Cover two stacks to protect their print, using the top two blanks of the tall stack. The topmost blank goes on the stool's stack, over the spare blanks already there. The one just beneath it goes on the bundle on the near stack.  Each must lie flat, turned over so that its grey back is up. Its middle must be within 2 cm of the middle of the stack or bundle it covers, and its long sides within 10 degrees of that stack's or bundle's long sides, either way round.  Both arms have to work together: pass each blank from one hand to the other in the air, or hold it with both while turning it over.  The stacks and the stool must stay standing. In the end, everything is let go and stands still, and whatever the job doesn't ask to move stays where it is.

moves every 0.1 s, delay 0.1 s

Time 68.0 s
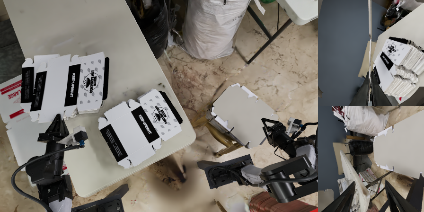C577 R618738286467563570539577449062 L418680285499509600536593492002

R443457545500502507500 L536470503506492441499
R439458539502501508500 L534474503506491440499
R435460531504499510505 L533482502505491439499
R432461525505498510505 L533487503504491439499
R429461517505497512500 L533494504503491439499
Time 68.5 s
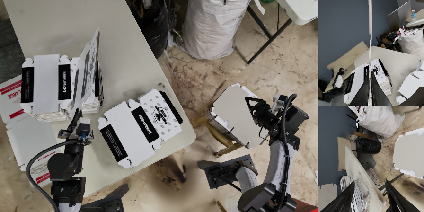C577 R590717305462556574547580463067 L440670288501505600591541497002

R428461512505496514500 L532498506502491439499
R429461504505495516500 L532499506503492439499
R428463499505493517500 L532498506503492438499
R428464492504492518500 L533500506503492438499
R429464487503491519500 L534501507503493439499
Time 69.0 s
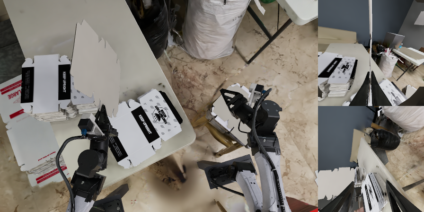C577 R562700307446538575541590484067 L456672291500505600597475501002

R430466480501490520506 L534503507503493439499
R431467476499489521506 L533504507503494439499
R432470470497488521505 L531505506502494440499
R433472467496487521500 L528506505502495441499
R432479463494486519500 L521506504502495446499
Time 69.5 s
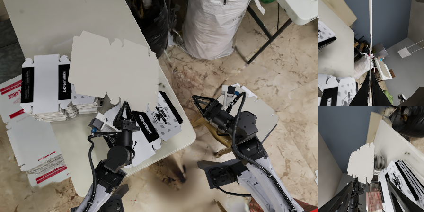C577 R528682294421512560517599502074 L476677294499504600548412504002

R431486463492484517500 L517508503502496452499
R443500474491488510500 L510508502502497464499
R456510485491492505500 L506509502501497474499
R474510495493496502500 L501506501500498485499
R486503498495498502500 L500505500500498493499
